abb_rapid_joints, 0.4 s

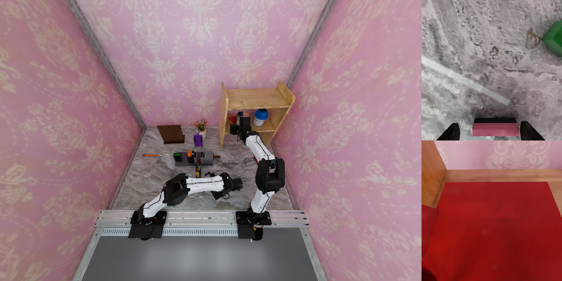R joints 7 103 86 -16 1 2, 534 -240 237, 83 8 -55, 9 -100 -1, 76. L joints -74 136 110 -68 -10 -105, 145 -110 21, 14 11 -98, 50 -86 -2, 61. Camera -111 -54 898, 62 0 -79, 0 -100 0
T_ROB_R: MoveAbsJ [7.3,102.5,86.4,-16.0,1.5,2.2], vmax, fine, tool0;
T_ROB_R: g_MoveTo 76.0;
T_ROB_L: MoveAbsJ [-74.3,135.9,110.4,-68.4,-10.3,-105.1], vmax, fine, tool0;
T_ROB_L: g_MoveTo 60.6;

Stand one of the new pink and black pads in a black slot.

T_ROB_R: MoveAbsJ [7.3,103.0,86.6,-17.0,1.3,1.8], vmax, fine, tool0;
T_ROB_R: g_MoveTo 65.3;
T_ROB_L: MoveAbsJ [-73.9,135.6,109.6,-66.8,-10.5,-105.2], vmax, fine, tool0;
T_ROB_L: g_MoveTo 59.8;
